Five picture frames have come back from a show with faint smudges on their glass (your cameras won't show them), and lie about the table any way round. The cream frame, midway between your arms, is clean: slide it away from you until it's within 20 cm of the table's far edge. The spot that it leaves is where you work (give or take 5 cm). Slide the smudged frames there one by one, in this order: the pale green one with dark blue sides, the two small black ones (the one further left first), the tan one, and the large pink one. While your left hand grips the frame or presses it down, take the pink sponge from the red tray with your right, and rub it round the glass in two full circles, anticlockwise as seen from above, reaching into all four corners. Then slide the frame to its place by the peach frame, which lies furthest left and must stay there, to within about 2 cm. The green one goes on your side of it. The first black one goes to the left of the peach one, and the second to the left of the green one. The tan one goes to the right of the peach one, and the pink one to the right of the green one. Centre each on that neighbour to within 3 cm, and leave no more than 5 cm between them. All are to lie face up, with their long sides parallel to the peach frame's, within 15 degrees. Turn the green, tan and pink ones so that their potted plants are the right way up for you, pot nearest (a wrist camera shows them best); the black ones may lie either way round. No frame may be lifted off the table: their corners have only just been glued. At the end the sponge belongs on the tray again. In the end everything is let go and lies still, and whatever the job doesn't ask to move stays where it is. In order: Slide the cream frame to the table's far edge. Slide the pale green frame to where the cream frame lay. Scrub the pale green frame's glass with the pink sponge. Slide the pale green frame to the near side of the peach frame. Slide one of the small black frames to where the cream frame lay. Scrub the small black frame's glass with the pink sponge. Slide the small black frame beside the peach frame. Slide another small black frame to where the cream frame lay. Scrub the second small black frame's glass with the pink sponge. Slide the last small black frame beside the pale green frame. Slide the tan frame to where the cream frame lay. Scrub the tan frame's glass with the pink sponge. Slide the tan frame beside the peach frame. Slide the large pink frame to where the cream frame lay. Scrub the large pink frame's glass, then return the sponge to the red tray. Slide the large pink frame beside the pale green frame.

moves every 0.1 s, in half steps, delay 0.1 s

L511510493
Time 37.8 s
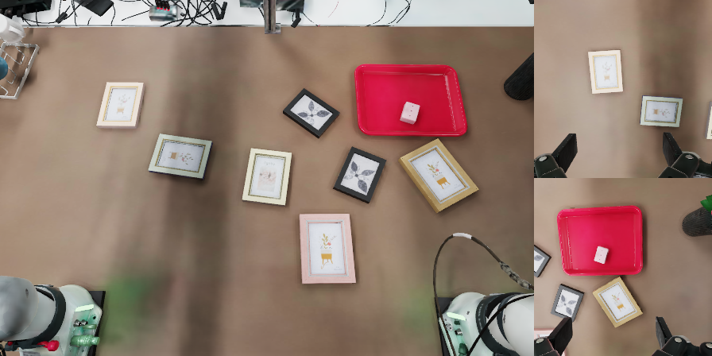C569 R635632385495600496600505496088e627581271 L383629394505600501600495493089e363581276

L521520484
L548544465
L563560451502502501500
L581578438
L586584434
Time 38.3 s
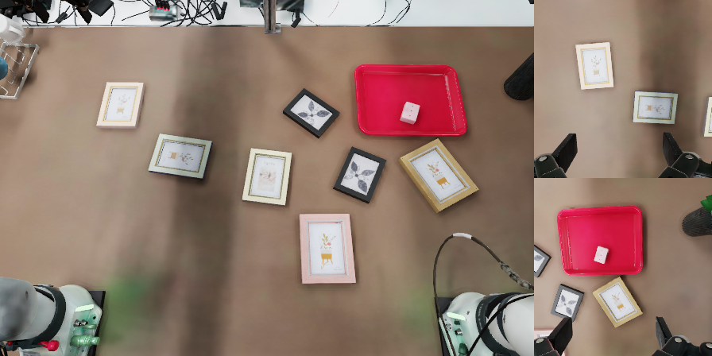C569 R635632385495600496600505496088e627581271 L395639386505600500600495492089e365579269

L587586432500500500500
L586586434
L585584436502502501500
L586584434
L587584432502500501500
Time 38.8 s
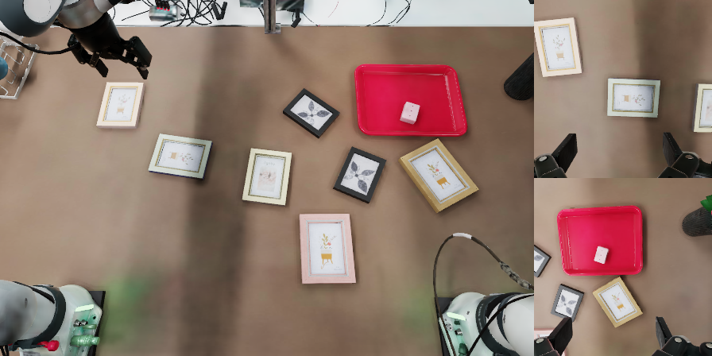C569 R635632385495600496600505496088e627581271 L418662368504600500599496490089e369577259

L586584434
L587584437501502503500
L589584438
L588584440
L585586440
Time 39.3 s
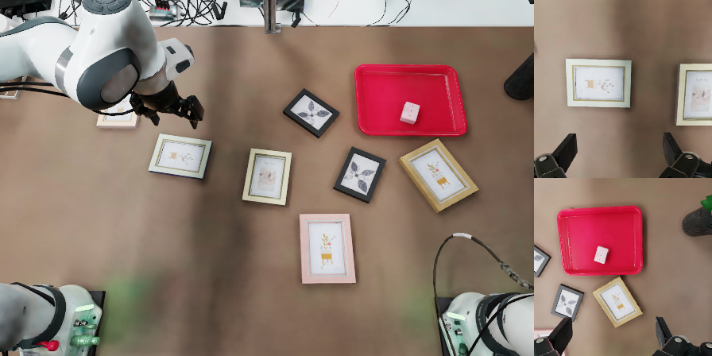C569 R635632385495600496600505496088e627581271 L443685349502600500599498489089e373578260

L586586439502502501500
L589584438
L588584440
L587584441501500503500
L589584441
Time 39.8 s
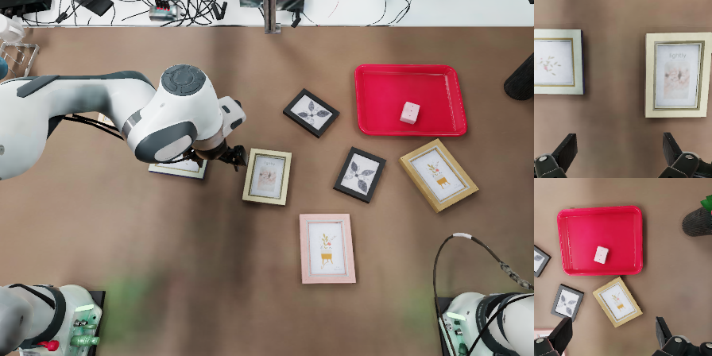C569 R635632385495600496600505496088e627581271 L466707331502600500599498487089e381582271

L591582442501502503500
L581582447
L573582454
L546578476
L526574492
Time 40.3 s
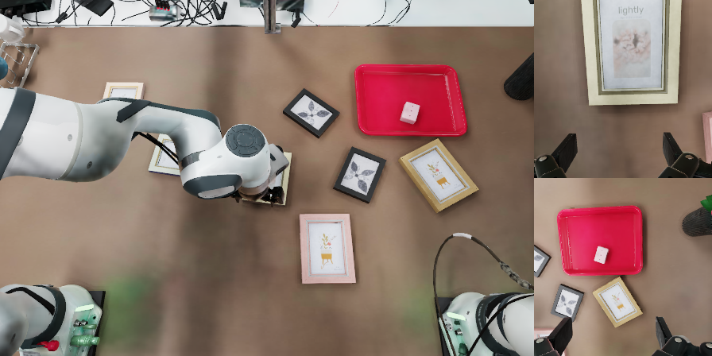C569 R635632385495600496600505496088e627581271 L486730316500600499599500486089e395594285

L507552504
L504532505
L501510503
hold
hold
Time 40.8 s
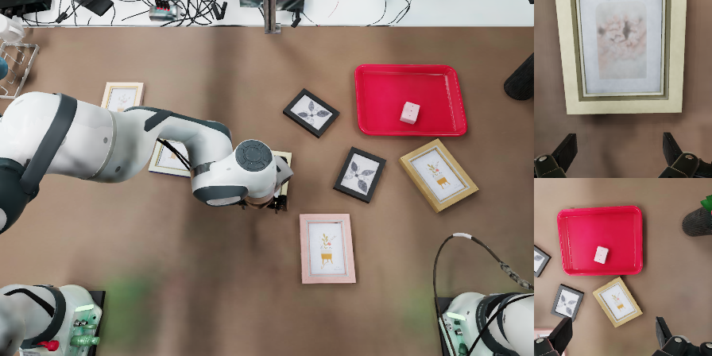C569 R635632385495600496600505496088e627581271 L488740315500600500599500486089e400600289

hold
R496512502500502500483 L502510501
R494526503497502501483 L502518501
R483560506496504500485 L504528500
R475584511495508501495 L505530503
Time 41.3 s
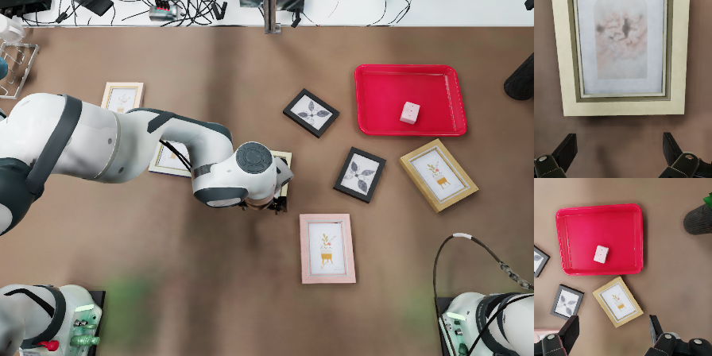C569 R634636385495600494600505494074e627582272 L488742315500600500599500486089e401601290

R466610515495510501500 L506522510
R468620516493512500500 L505514519
R465624517493512500500 L507504527500496500500
R462624518493512500500 L511504525500492500500
R463620516493512500500 L521502540500480500500
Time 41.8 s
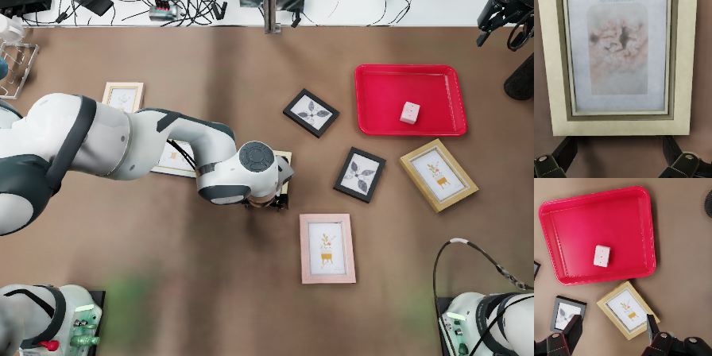C569 R626667389493599488599505484071e625585278 L490747319500600500599500488089e404605293

R464620514493512500500 L527500553499472502500
R465622517493512500500 L529500570499468502500
R465622517491512499500 L527500573499464502500
R464622519491512499500 L520502578500466500500
R464620519493512500500 L513500579500470500500
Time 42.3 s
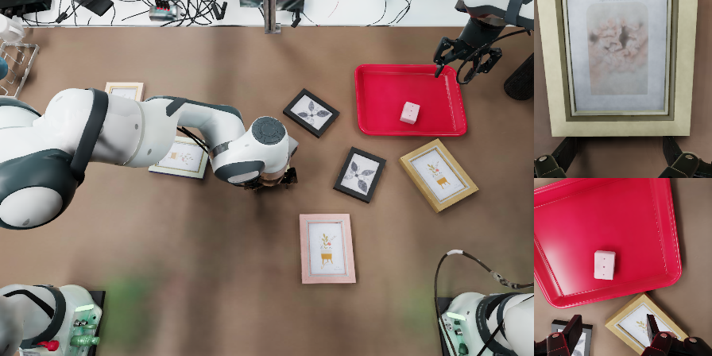C569 R616700392492598480596502473071e621594292 L496747335500600500599500517089e407612297

R467612518493510500500 L503500580500476500500
R469604517493510500500 L495500578501480503500
R475580516496508500500 L486500573501490503500
R482566511496506500500 L479500569
R490538506 L467498569502510501500
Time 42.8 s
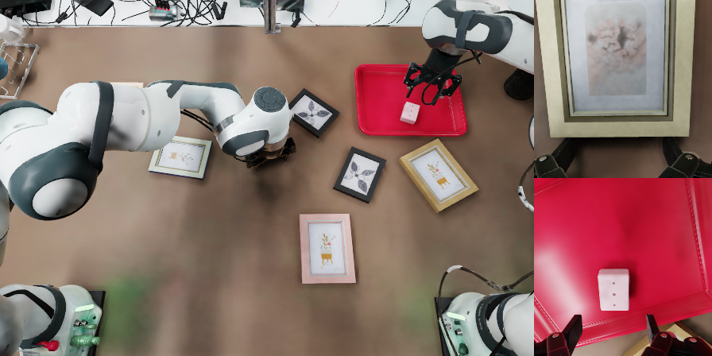C569 R609728395490596474594500465071e617607305 L495747355499600502594500534089e408619301

R494524506 L459498571502520501500
R498508503 L460498569504524500500
L462498570506526501500
L466498571509528501500
L470500573511530502500
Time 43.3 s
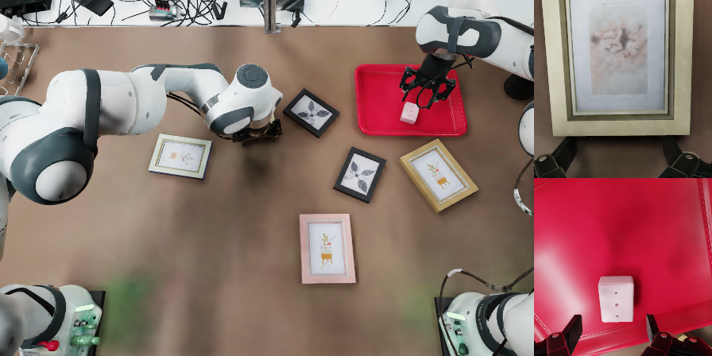C569 R608732396490596473593499464071e617610307 L485747374499600506599500514089e403622307

L476500578513528501500
L479498580514524499500
L485498582520522498500
L490500582522522499500
L497502581524518498500
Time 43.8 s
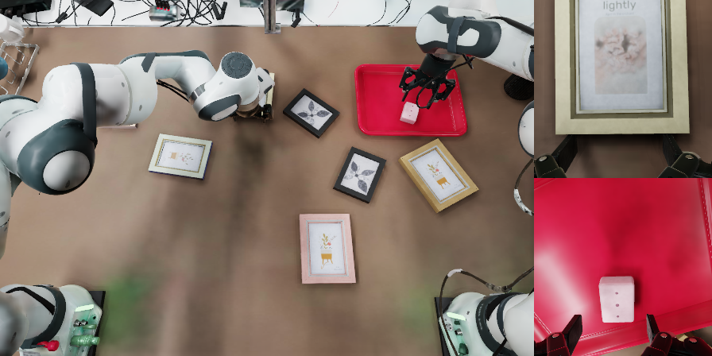C569 R608732396490596474593500464071e617610307 L479746395502598521599500490089e401626311

L502500584524514495500
L507498585524512495500
L511500582523508497500
L518500582520502498500
L521500579515496497500
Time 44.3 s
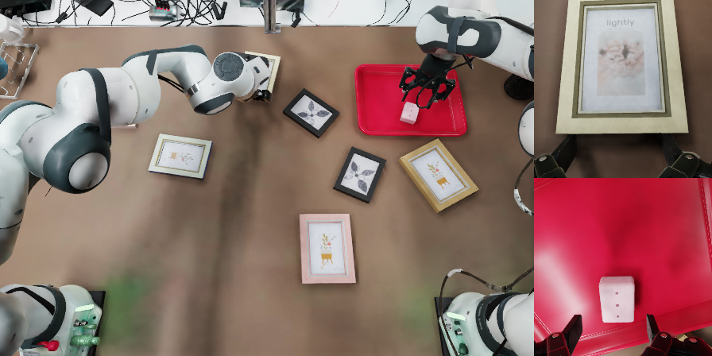C569 R608732396490596474593500464071e617610307 L480746417509591541598500479089e402636314

L517498572508494498500
L514500561
L512498539500498500500
L508498526
L504498509
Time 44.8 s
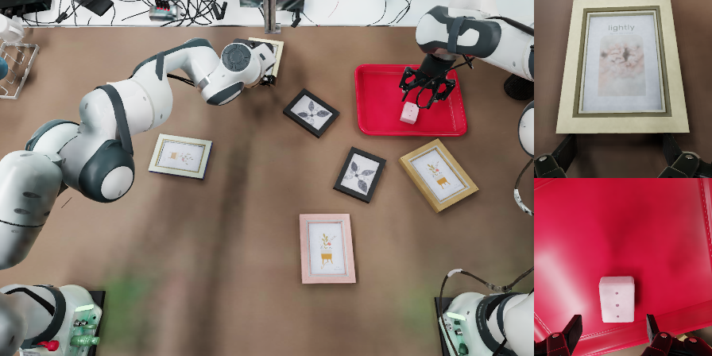C569 R608732396490596474593500464071e617610307 L484746431509588546598500482089e405653315

L500498504
hold
hold
L498486496
L497472494
L489448482499502502500
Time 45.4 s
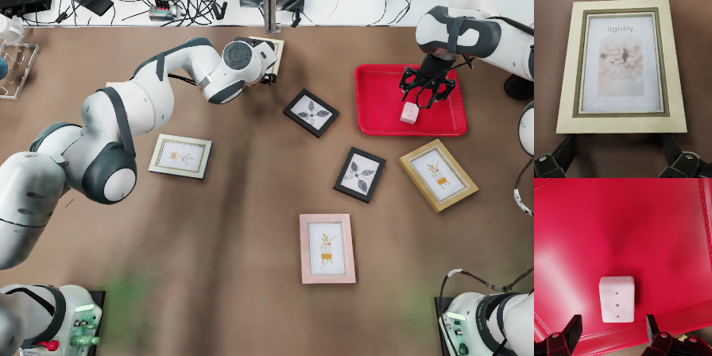C569 R608732396490596474593500464071e617610307 L484745432509588546598500482089e405653315

L483436474498504503500
L460452461495514509500
L444476454493524512500
L418498437488536516500
L403500428488544521500
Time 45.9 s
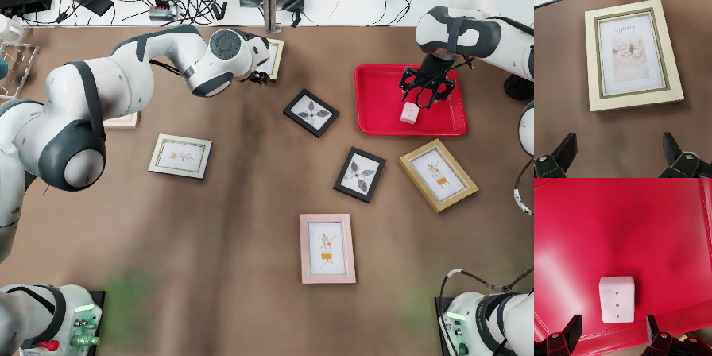C569 R608732396490596474593500464071e617610307 L475734423507591542594507468089e398631314

L394496416486548520500
L395498414486550520500
L392500415485550519500
L393498418486552517500
L394496416485552514500
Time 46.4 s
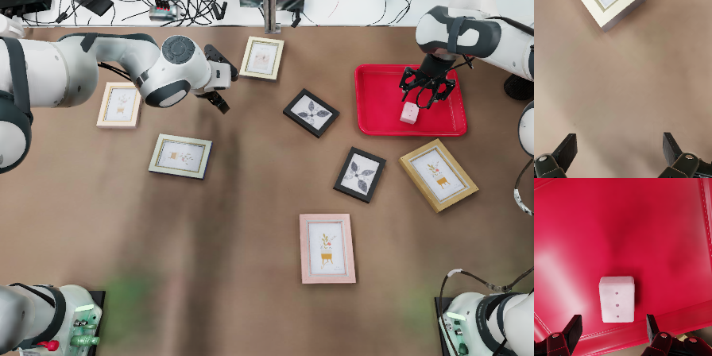C569 R608732396490596474593500464071e617610307 L448734403504596527567518428089e380610310

L392498415484552512500
L395496414484552512500
L396496415485554510500
L398496416483552509500
L400496422483550506500
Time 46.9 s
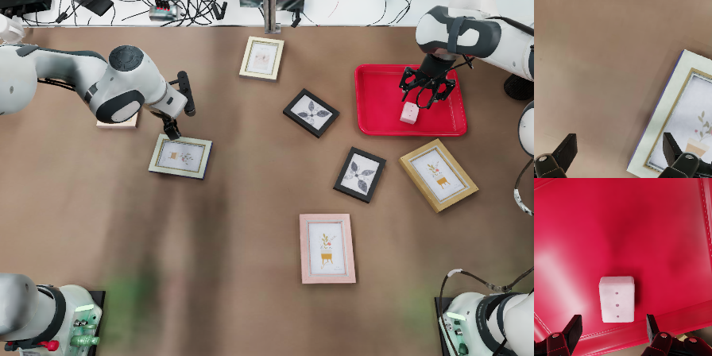C569 R608732396490596474593500464071e617610307 L419734381502599512521512403089e363596301

L414498432485544505500
L426498439489536503500
L448510454490526501500
L460522465493520500500
L482530483496512500500
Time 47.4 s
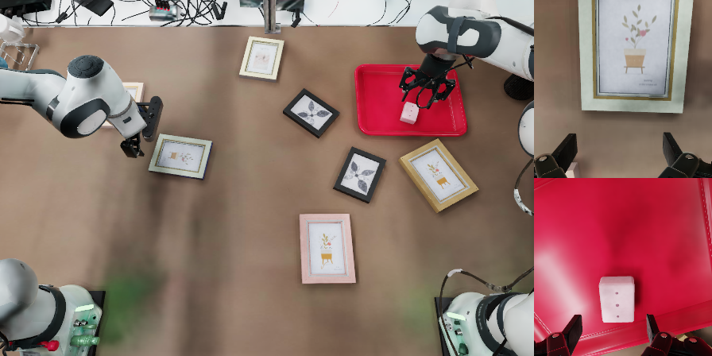C569 R608732396490596474593500464071e617610307 L399735367500600501486501401089e354590293

L494526494
L499512502
hold
hold
hold
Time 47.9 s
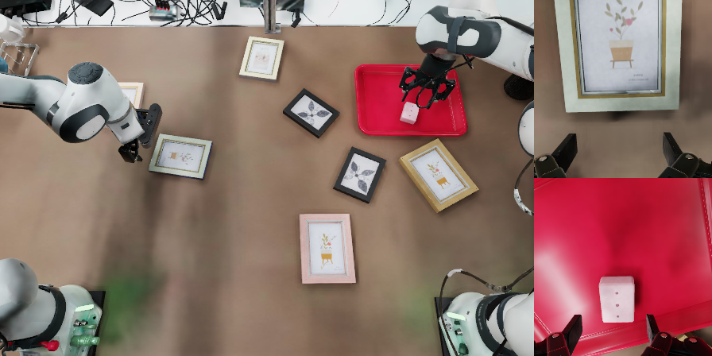C569 R608732396490596474593500464071e617610307 L398739365500600500483500401089e352592295

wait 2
L499510497
L501520498
L505530499
L506532501
L512524500
L519516499
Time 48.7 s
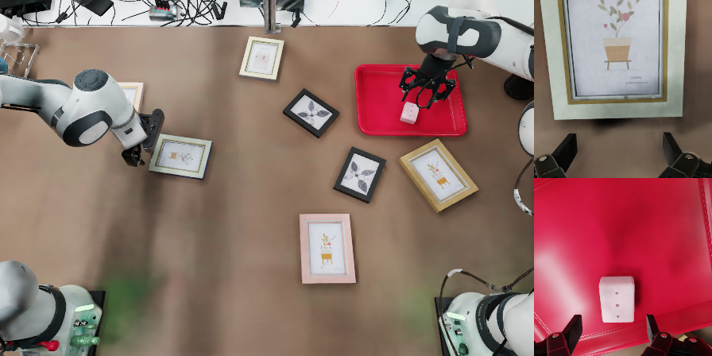C569 R608732396490596474593500464071e617610307 L399745364500600499483499401089e353595298

L525508501500502500500
L528508504500506500500
L542506508500516500500
L560504509500524500500
L574500503500526500500
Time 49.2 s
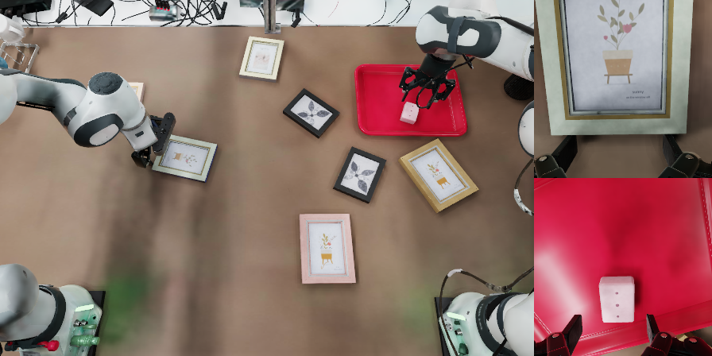C569 R608732396490596474593500464071e617610307 L407747364500600500474500403089e355597302

L579500499500526500500
L578502489498520499500
L576502484498514499500
L571500472500502500500
L570500462500492500500
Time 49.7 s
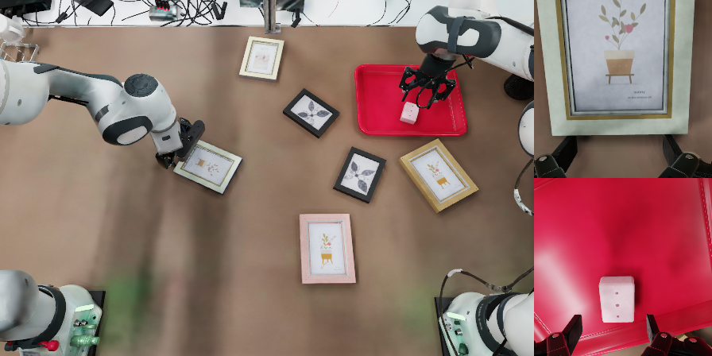C569 R608732396490596474593500464071e617610307 L427747362500600500458500409089e362601306

L568500454500482500500
L564502453500474500500
L564500453500470500500
L567500455500468500500
L568500458500466500500
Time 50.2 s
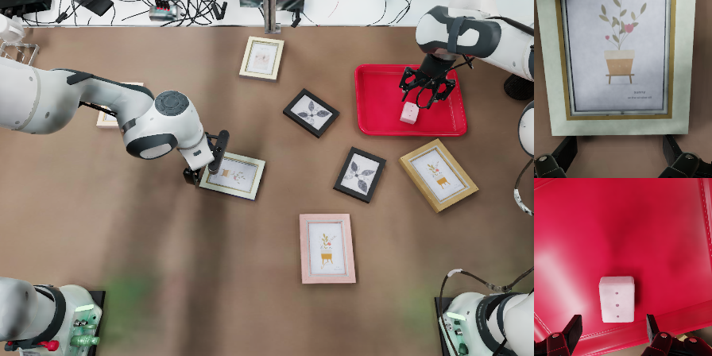C569 R608732396490596474593500464071e617610307 L445747349500600500478500403089e373601304

L570500462500464500500
L567502467500464500500
L564502472500466500500
L551502483498472499500
L543502490498478499500
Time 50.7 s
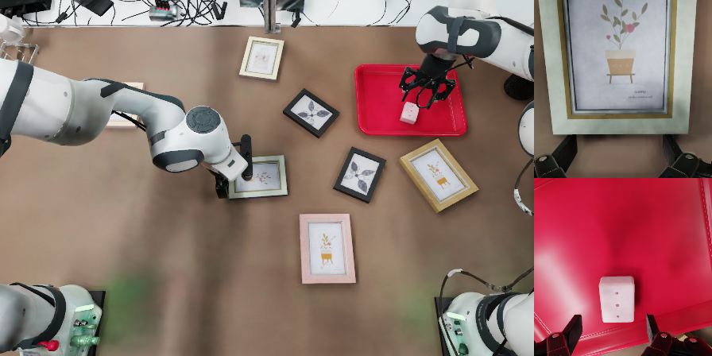C569 R608732396490596474593500464071e617610307 L462747340500600500510500400089e383602302

L527502497500486500500
L521504496500494500500
L510502499
L502502504
hold
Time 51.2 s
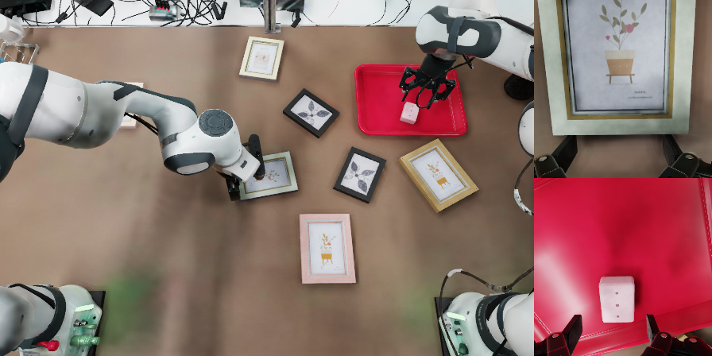C569 R608732396490596474593500464071e617610307 L468747339500600500519500402089e387603302

hold
hold
hold
hold
L497484498
L494468499
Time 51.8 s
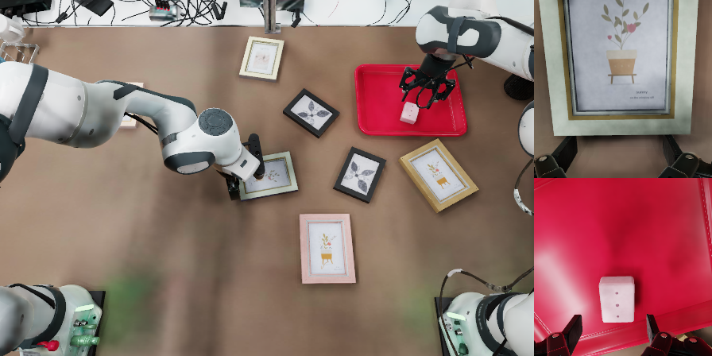C569 R608732396490596474593500464071e617610307 L468747339500600500519500402089e387603302

L489444498501500498500
L489434496501500494500
L503460495504500481500
L519490499505500471500
L532520500504502461500
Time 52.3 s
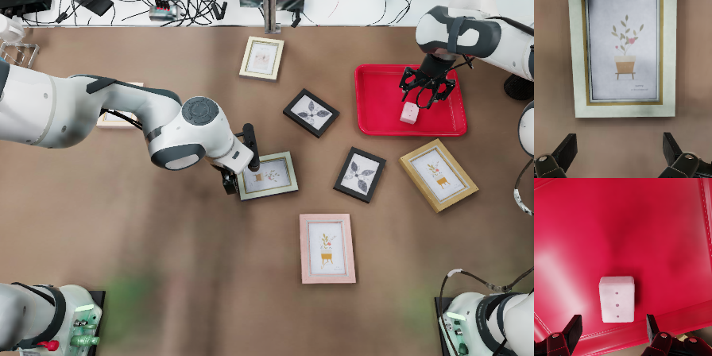C569 R608732396490596474593500464071e617610307 L469735339509600502519500402089e381596297

L538522506508502458500
R501510498 L531518506508500463500
R500522496 L526516499507500472500
R498536496 L515516502503500486500
R495540497500502500500 L507522500501500494500
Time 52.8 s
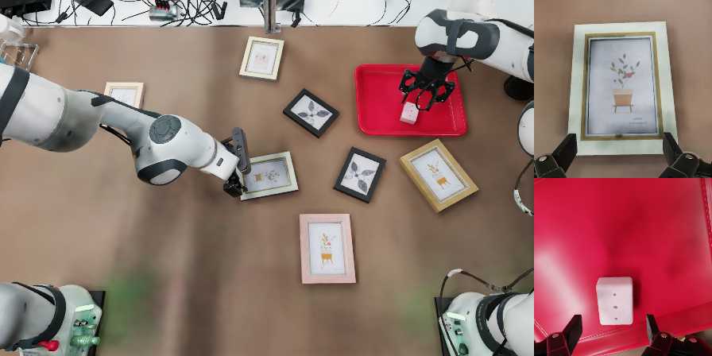C569 R608735395490596474593500464071e617611308 L476739340539592507518499402089e379601303

R496530500 L503520502
R500518500 L501518503
R499510502502500501460 L501516498
R499510502502500501460 L503512499
R499508502500500500460 L499514497
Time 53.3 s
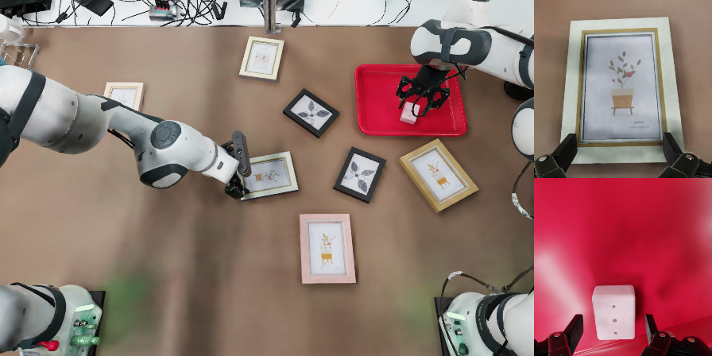C569 R608741394490596474593500463064e616613309 L477743340541591507518500402089e382604305

R499502502500500500460 L498516496
R499500502500500500460 L498516496
R499500502500500500460 L496516495
R499502502500500500465 L496516495
R499502502500500500465 L496516495
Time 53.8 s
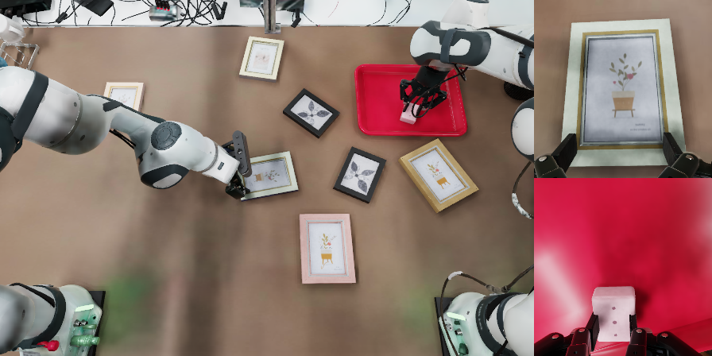C569 R608741394490596474593500463035e616613309 L478743341542591508518500402089e383605305

R500486500500500500465 L496516495
R500468500 L496516495
R490444494498504499490 L494516494
R482434487 L494516494
R450460471501512498490 L494516494
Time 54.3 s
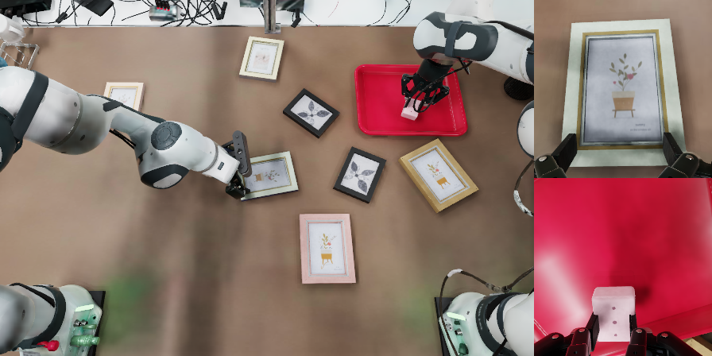C569 R606733394489596474592500461035e616610307 L478743341542591508518500402089e383605305

R424486459502520497490 L494516494
R393504445504526498490 L494516494
R379500442504530498490 L494516494
R375496437503530499490 L494516494
R377498437503530499490 L494516494
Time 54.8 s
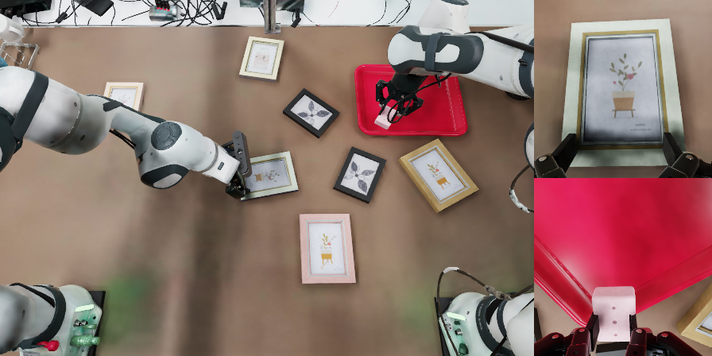C569 R580730382486597478582499442035e609601297 L478743341542591508518500402089e383605305

R376500438503532499490 L494516494
R376500438503532499490 L494516494
R376500438503532499490 L494516494
R377500441503532499490 L494516494
R378498439502532501490 L494516494
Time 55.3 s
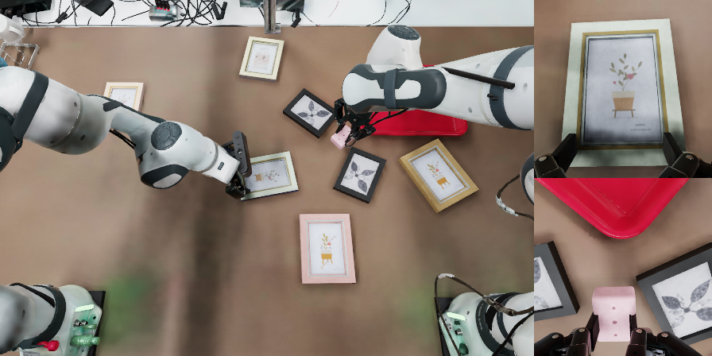C569 R546730366481597485561499421035e599596288 L478743341542591508518500402089e383605305

R375498440501530503490 L494516494
R377498441499530502490 L494516494
R379500442499532502490 L494516494
R380502445499530502490 L494516494
R385502448501528503490 L494516494
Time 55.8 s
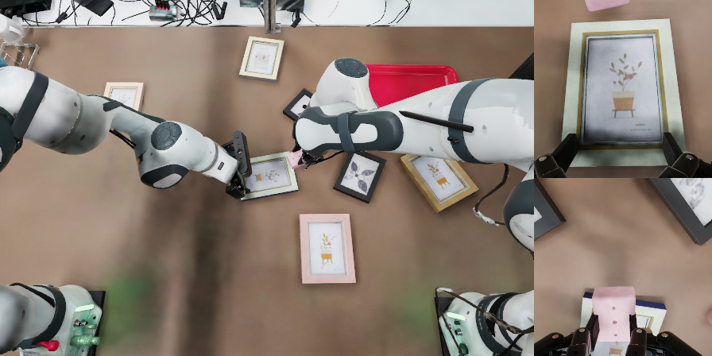C569 R513729349476597490535500407035e589596281 L478743341542591508518500402089e383605305

R407504461499524502490 L494516494
R424506468499520502490 L494516494
R458520485500512500490 L494516494
R476530493502506501490 L494516494
R495534501 L494516494
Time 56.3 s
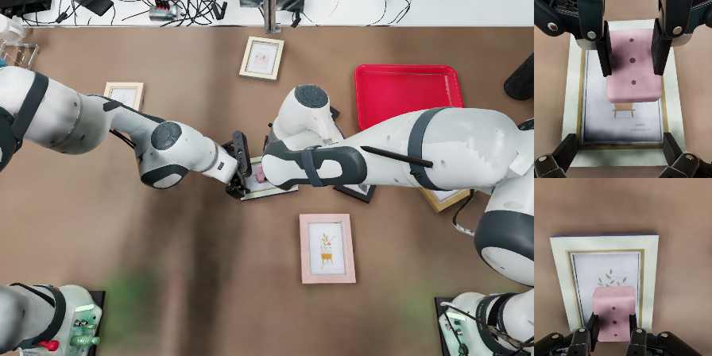C569 R492732340473596494519499402035e580600277 L478743341542591508518500402089e383605305

R498530503 L494516494
R497520501 L494516494
R497516501 L494516494
R499510502 L494516494
R499508502 L494516494
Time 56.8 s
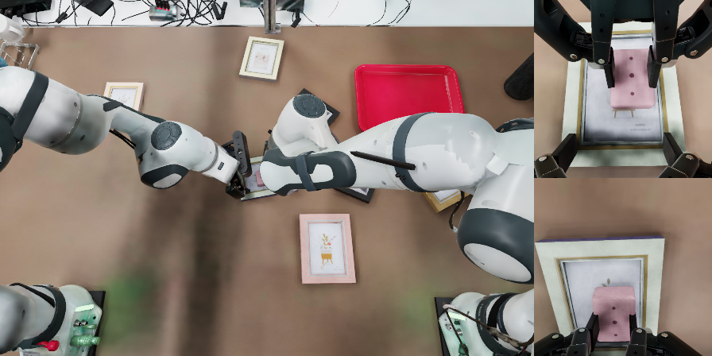C569 R492739340473596495518500402035e577604279 L478743341542591508518500402089e383605305

R499506502 L494516494
L494516494
L494516494
L494516494
L494516494
L494516494
L494516494
L494516494
R517502498 L494516494
R533504496 L494516494
R546504496 L494516494
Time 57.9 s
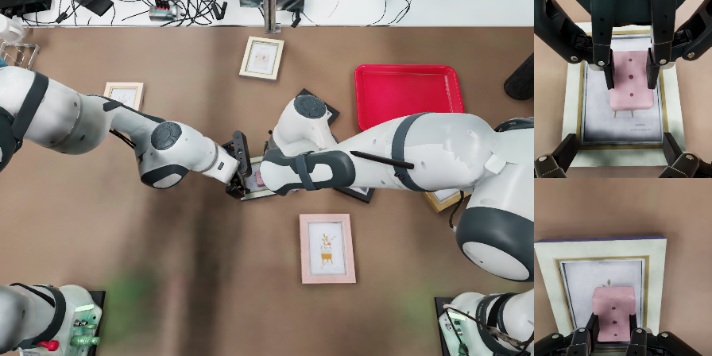C569 R493739340472596495518500402035e577604280 L478743341542591508518500402089e383605305

R548504497 L494516494
R524504518 L494516494
R504504537 L494516494
R495504545 L494516494
R495506541 L494516494
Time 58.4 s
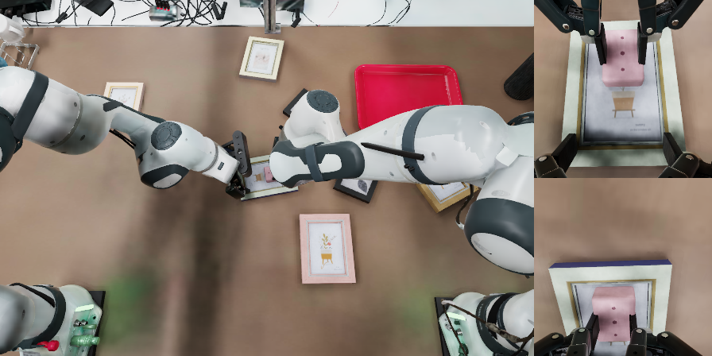C569 R498739345472596495518500402035e579603281 L478743341542591508518500402089e383605305

R481504517 L494516494
R465504501 L494516494
R446504490 L494516494
R439506486 L494516494
R449506489 L494516494
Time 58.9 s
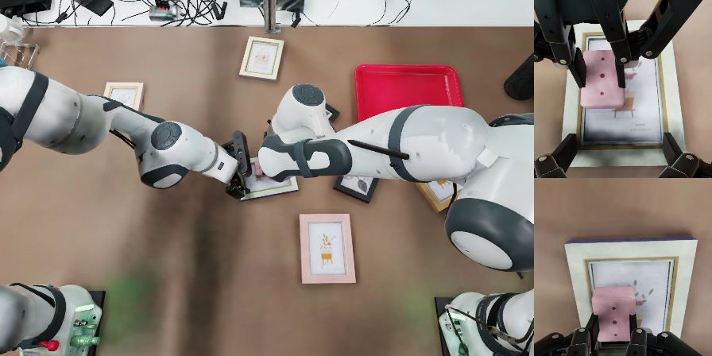C569 R489739347472596495518500402035e576607282 L478743341542591508518500402089e383605305

R465504493 L494516494
R488504477 L494516494
R502504457 L494516494
R512504447 L494516494
R514504448 L494516494
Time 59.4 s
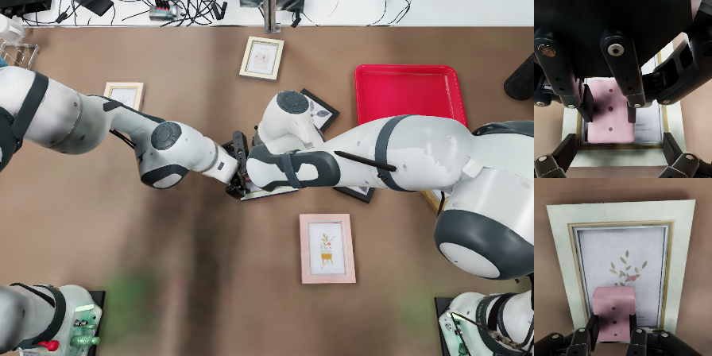C569 R483739342472596496518501402035e573609280 L478743341542591508518500402089e383605305

R530504476 L494516494
R547504495 L494516494
R563502506 L494516494
R568502509 L494516494
R560504504 L494516494
